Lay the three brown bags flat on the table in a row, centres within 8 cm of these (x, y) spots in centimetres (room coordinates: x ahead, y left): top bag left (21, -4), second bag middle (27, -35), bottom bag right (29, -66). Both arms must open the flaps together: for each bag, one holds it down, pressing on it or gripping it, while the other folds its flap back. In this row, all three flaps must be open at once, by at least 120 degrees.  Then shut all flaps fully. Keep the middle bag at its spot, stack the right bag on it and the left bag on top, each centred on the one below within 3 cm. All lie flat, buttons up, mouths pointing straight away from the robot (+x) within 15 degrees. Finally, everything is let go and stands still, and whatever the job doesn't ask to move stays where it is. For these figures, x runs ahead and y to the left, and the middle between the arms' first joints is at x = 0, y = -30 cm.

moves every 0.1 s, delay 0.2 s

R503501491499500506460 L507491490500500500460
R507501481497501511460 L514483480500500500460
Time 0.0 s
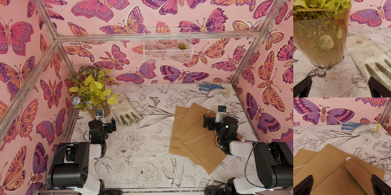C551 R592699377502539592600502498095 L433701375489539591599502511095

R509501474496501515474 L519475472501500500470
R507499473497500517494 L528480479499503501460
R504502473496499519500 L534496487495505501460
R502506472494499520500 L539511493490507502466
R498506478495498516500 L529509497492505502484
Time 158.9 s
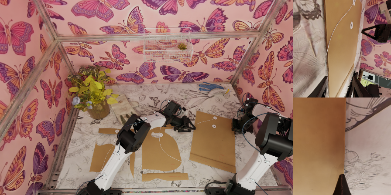C551 R627720358499600499595501470000 L563715363586547481545412488043

R500503499 L502504498
R501505497 L503508497
R501506497 L503509496
R500509496 L502508498
R498512495 L501506499
R497514495 L501505498
R497516495 L501505498
R497516495 L501505498
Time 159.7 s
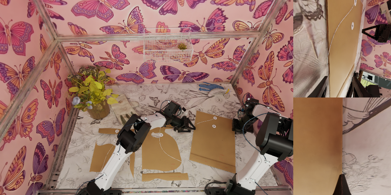C551 R628721359500600500595500470000 L564716363586546481545411488043

R497513494 L500506498
R497510494 L500506497
R497507495 L499505498
R497507495 L500503499
R498507495
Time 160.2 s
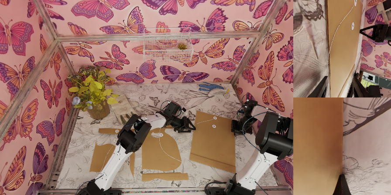C551 R627723359500600500595500470000 L564717363587546481545411488043

R497507495
R497507495
R497506495
R497505495
R497504495
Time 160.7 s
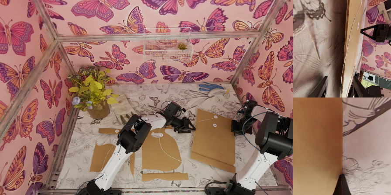C551 R628724359500600500595500470000 L564718363586547481545412488043

R497504495
R497504495
R497504495
R497504495
R497504495
R497504495
R497504495
R497504495
R497504495 L506499498
R497504495 L513499496
R497504495 L518498494
R497504495 L521495495
R497504495 L517493499502499499489
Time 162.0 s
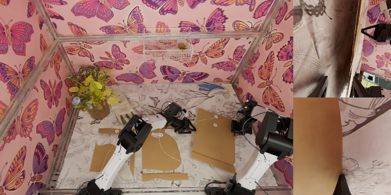C551 R628724359500600501595500470000 L565719361586547481546412488043

R497504495 L511494503502499499489
R497504495 L504495506502499499461
R497504495 L499496508502499499467
R497489495 L499495508501499499487
R497474495 L498500507501497501494
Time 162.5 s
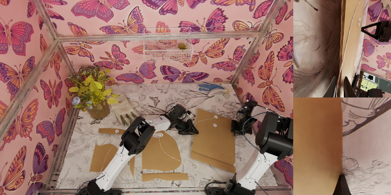C551 R628724359500600501595500470000 L570718359586547479545411488010

R498460496 L498501507501497502494
R498458498 L497502507501497502494
R500448503 L497503507501497503494
R500445502503501500500 L497504507501497503494
R500444501 L497503506501497503494
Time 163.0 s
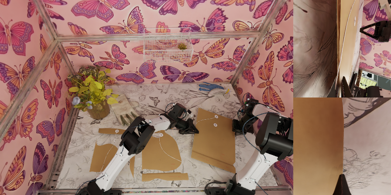C551 R627719357499600497596500470000 L571717359587544478542410487006

R499448500 L497504505501497503494
R498458498 L498504504501497503494
R498469497 L498498503500498500494
R498477497 L498493503499498498495
R499479499 L498490503498498496494
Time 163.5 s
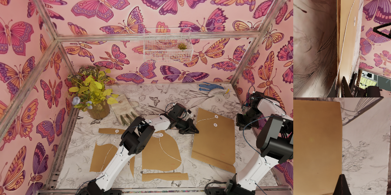C551 R628707358499600497596500470000 L571716359587544478542410487006

R500479502504501499500 L498487503498498495495
R500479503504501499500 L498484503498498494495
R500479503504501498500 L498480503498498494495
R501481503504501499500 L498477503498499493495
R500488502503501499500 L498474503498499493495
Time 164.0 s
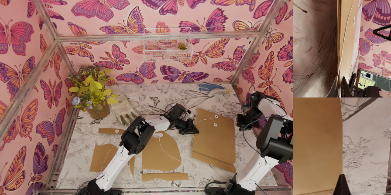C551 R627705357498600496596500471000 L571717359588542479540409488006

R499496501 L497475503498499493495
L497477502498500494495
R499502500 L497479502499500495496
R500502500 L496480502499500496496
R500502501 L496481502499500496496
